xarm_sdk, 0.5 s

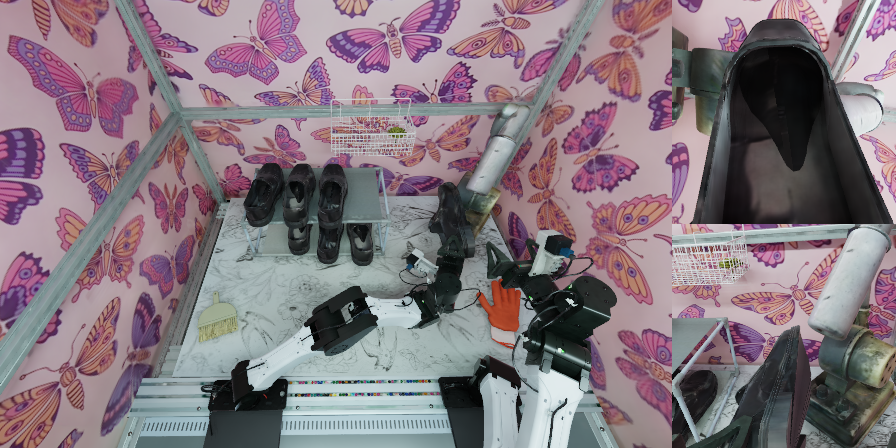R 233 -326 351, 99 10 -4, 10 -99 -3, 92. L 336 -268 203, 93 -36 11, -3 21 98, 69. Camera -127 65 868, 64 0 -77, -1 -100 -1
right.set_servo_cartesian([233.0, -325.6, 350.8, -137.2, -87.1, -37.2])
right.set_gripper_position(850)
left.set_servo_cartesian([336.5, -268.2, 202.5, 83.8, 10.3, 67.7])
left.set_gripper_position(636)

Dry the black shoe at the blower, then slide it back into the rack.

right.set_servo_cartesian([233.0, -325.6, 350.8, -136.7, -87.0, -37.8])
left.set_servo_cartesian([333.7, -286.0, 195.1, 71.6, 44.8, 62.5])
left.set_gripper_position(256)
